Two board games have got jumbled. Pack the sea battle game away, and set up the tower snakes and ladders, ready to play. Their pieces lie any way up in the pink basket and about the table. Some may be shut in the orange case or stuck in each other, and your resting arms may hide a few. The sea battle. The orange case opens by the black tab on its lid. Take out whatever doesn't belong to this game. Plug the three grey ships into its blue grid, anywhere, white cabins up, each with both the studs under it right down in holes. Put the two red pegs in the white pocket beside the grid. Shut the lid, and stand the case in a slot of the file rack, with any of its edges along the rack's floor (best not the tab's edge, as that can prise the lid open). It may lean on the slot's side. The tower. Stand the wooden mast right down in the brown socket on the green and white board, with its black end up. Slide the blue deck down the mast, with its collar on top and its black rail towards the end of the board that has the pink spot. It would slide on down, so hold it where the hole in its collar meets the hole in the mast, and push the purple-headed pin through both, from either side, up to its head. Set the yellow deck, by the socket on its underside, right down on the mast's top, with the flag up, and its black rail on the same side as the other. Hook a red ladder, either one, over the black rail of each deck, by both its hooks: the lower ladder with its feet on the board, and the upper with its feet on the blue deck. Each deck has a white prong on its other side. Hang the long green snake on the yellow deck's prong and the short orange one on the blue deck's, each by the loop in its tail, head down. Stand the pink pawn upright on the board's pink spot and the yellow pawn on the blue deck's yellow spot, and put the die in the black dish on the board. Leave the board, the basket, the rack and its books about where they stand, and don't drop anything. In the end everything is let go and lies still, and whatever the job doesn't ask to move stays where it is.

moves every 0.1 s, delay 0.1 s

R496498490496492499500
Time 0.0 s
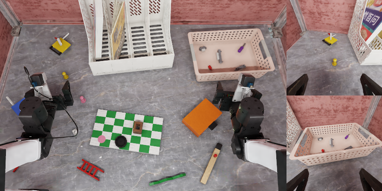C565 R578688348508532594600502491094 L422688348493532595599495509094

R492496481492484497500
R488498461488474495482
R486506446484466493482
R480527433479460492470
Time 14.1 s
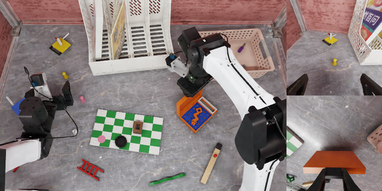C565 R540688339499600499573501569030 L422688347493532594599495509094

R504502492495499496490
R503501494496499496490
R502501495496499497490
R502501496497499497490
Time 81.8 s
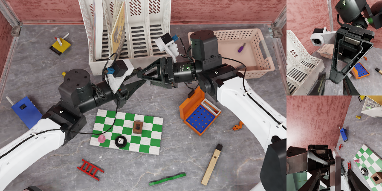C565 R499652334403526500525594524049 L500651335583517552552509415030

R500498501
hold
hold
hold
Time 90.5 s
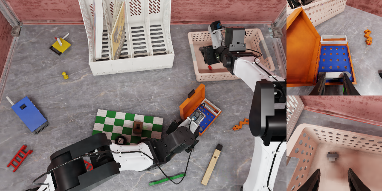C565 R565703395480571567596500528050 L546707317560551562572499430030

L499502500
L499502500
L499502499500500500515
L499502499500500500515
L499502500500500500513
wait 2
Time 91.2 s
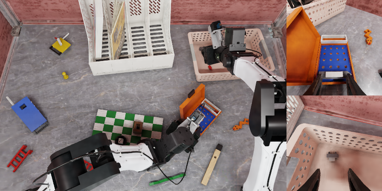C565 R565703395480571567596500528050 L546707317561550562572499430043

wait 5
L496493495
L491485491
L487477488
L486468485
L492468490
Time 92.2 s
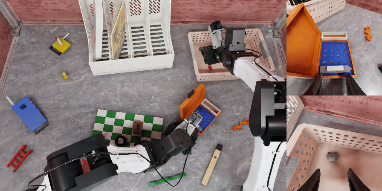C565 R565703395480571567596500528050 L542707314560553560571501429043

L499469496501499497500
L501475501501498497500
L500480501501498497500
L502479502501498496500
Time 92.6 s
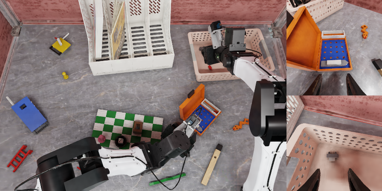C565 R565703395480571567596500528050 L542705312559554560570501429043

L502477502502498496500
L503479502502499496500
L503483502502499497500
L503490501
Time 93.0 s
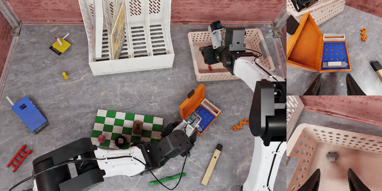C565 R565703395480571567596500528050 L542700313560552561571500430043

L502497501
L502498501
L502497501
L502498501
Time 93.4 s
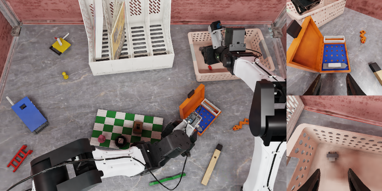C565 R565703395480571567596500528050 L542699313560551561572500430043

hold
hold
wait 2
R496507507
R493514513
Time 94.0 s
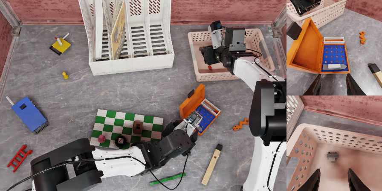C565 R565703395480571567596500528050 L542699313560551562572500430043

R492519517500501500505
R492521516500501500505
R496514513
R500506512
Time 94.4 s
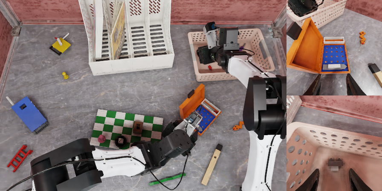C565 R562711399479572566595501530054 L542699313560551562572500430043

R502500510503502499500
R502501508
R502501506
R501501504
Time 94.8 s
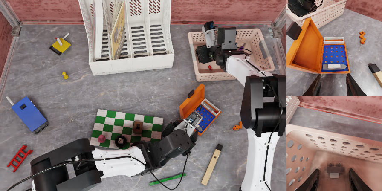C565 R562711401479571567596500529054 L542699313560551562572500430043

R501501503
R502501503
R502501503
R502501502
hold
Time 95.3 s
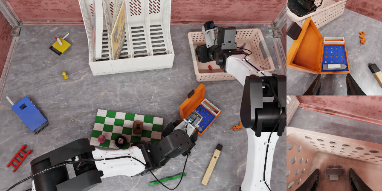C565 R562711402480571568596500529054 L542699313560551562572500430043

hold
hold
hold
hold
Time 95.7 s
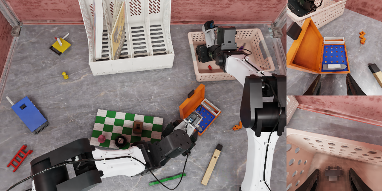C565 R562711402480571568596500528054 L542699313560551562572500430043

R500501499499500500460
R500501499499500500460
R500501499499500500464
R500501499499500500472
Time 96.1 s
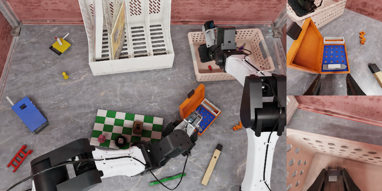C565 R562711402480570568596500528030 L542699313560551562572500430043

R500501499499500500472
R500501499499500500472
hold
hold
hold
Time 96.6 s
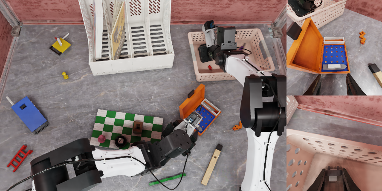C565 R562711402480571568596500528030 L542699313560551562572500430043

hold
R500487498
R500474498
R504458487500499500490
R508442478501498500490
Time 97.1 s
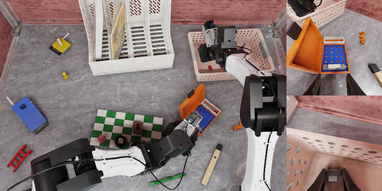C565 R562711401481573565596500528030 L542699313560551562572500430043

R516428463503497500490
R521420453505495501490
R530430443505493501490
R536443438504493500490
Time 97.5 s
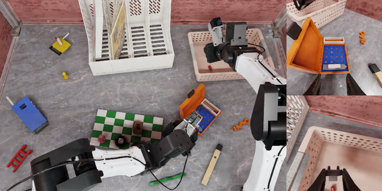C565 R567692388479573565595500530030 L542699313560551562572500430043

R537461433503491500490
R535472430502489500490
R535482430503488500490
R536488430504487500490
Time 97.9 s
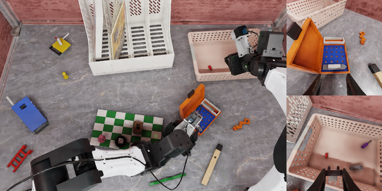C565 R582684367477574564594500534030 L542699313560551562572500430043

R537502437505486500490
R538514444505485500490
R529534471505485500490
R520547493504485501490
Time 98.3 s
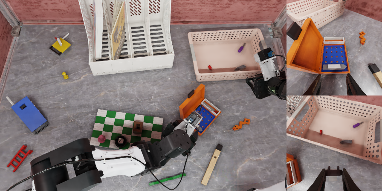C565 R598689349474574562592501538030 L542699313560551562572500430043

R506545513505486501490
R499538521505489501490
R498513520509492499490
R500496518511494499490
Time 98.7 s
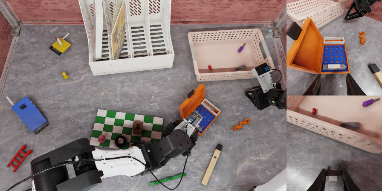C565 R600708351467576555589505546030 L542699313560551562572500430043

R499490513511495499490
R497493510508496500490
R497495506506496500490
R496495504505497501490
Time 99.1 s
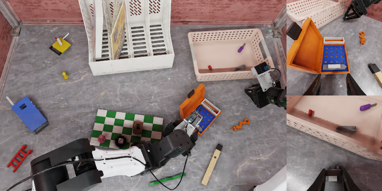C565 R601708354468574559588501547030 L542699313560551562572500430043

R496493503505497501490
R495493503505497501490
R495493502504497501490
R495494501504497502490
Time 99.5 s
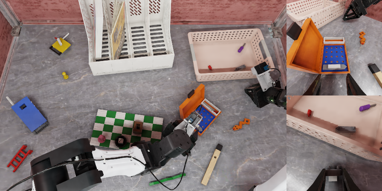C565 R601708354468574560588500547030 L542699313560551562572500430043

R495495501503497501490
R496496500503498501490
R497497499
R498498498
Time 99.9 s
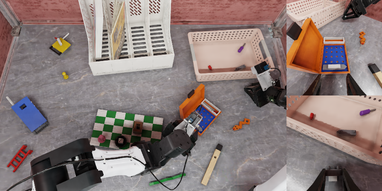C565 R600707355465572561587500549030 L542699313560551562572500430043

R499497499
R500496500
R501496500
R501496500
R501497501
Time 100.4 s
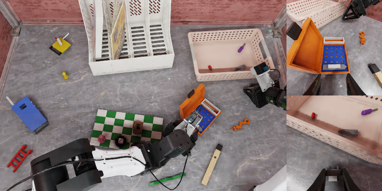C565 R600707354465571561587500549030 L542699313560551562572500430043

hold
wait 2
R500506500
R500512500
R500516500
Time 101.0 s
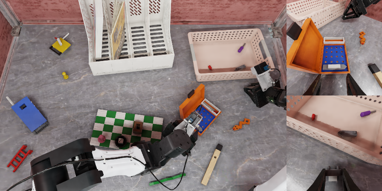C565 R600707354465571562587499549030 L542699313560551562572500430043

R500520499
R500519500
R500518499497500501490
R500515499497500501490
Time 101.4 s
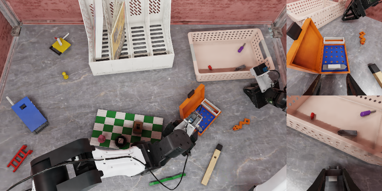C565 R600708355466570563587498550030 L542699313560551562572500430043

R500513499497500501490
R500512499497500501490
R500512499497500501490
R500510499
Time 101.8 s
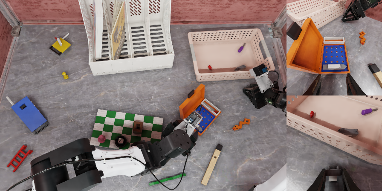C565 R600710354465571561587500550030 L542699313560551562572500430043

R500505500
hold
hold
R501501501500500500517
R501501501500500500517
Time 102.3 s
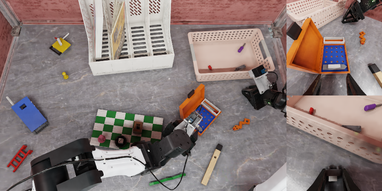C565 R600711354465571561587500550030 L542699313560551562572500430043

R500501500500500500515
hold
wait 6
R501498497504500502500
R502496496510500505500
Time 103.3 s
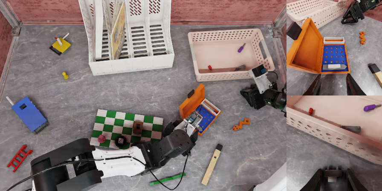C565 R600711355465571561587500550045 L542699313560551562572500430043

R502494493513500507500
R503493491514500509500
R504495491512501508500
R503496494511501507500
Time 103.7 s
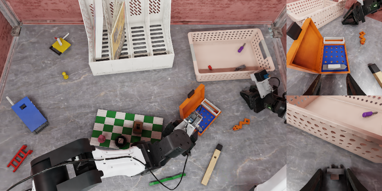C565 R599711353460560569586499551045 L542699313560551562572500430043

R502498498509501506500
R501501500508500506500
R501501500505500505500
R502501499503501503500
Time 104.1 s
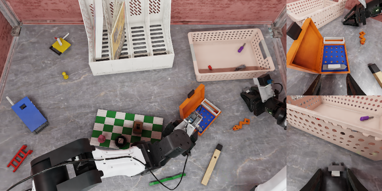C565 R599711353457551574586499551045 L542699313560551562572500430043

R502501498
R502501497
R502502497
R502502497
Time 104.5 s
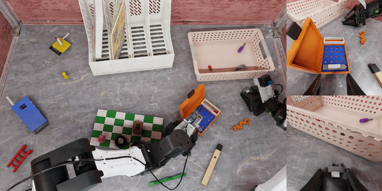C565 R599711353457550575586498551045 L542699313560551562571500430043

R502502497
R502502498
R501501498
R501501499
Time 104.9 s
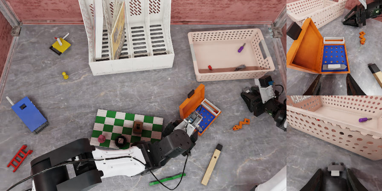C565 R600711352457550575586499550045 L542699313560551562571500430043

hold
hold
R502502499499500500492
R503502498499500500492
R503502498499500500495
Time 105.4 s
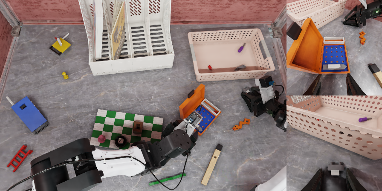C565 R600711352456550575587500550038 L542699313560551562571500430043

R502502499
R501502500
hold
hold
hold
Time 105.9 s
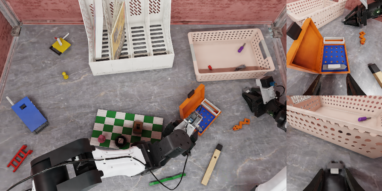C565 R600711352456549575587500550038 L542699313560551562571500430043

hold
hold
hold
hold
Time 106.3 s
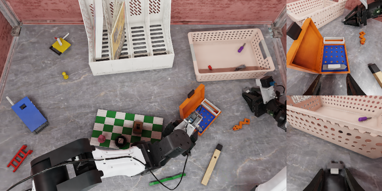C565 R600711352456550575586500550038 L542699313560551562571500430043

hold
hold
hold
R501501500500500500463
R501501500500500500463
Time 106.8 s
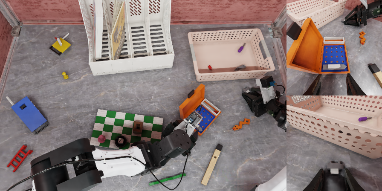C565 R600711352455549575586501551017 L542699313560551562571500430043

R502501500500501499485
R502501500500501499488
R502501500500501499488
R502501500500501499488
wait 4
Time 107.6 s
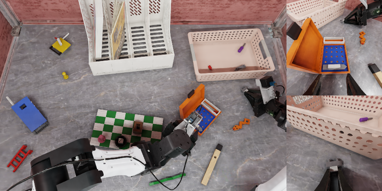C565 R600711352455549575586500551014 L542699313560551562571500430043

hold
hold
hold
hold
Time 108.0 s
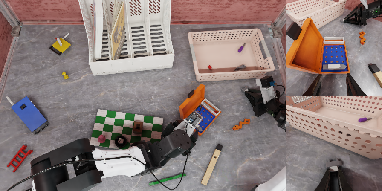C565 R600711352456549575586499551014 L542699313560551562571500430043

hold
R499501499499500500514
R499501499499500500509
R499501499499500501507
R496501497
R496501497
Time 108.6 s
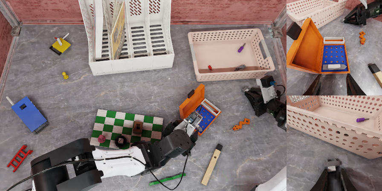C565 R601711353458549576587498550023 L542699313560551562571500430043

R496501498
R496501498
R496501498
R497501498
R497501498
R497501498
R497501498
R497501498
R498501499
R498501499
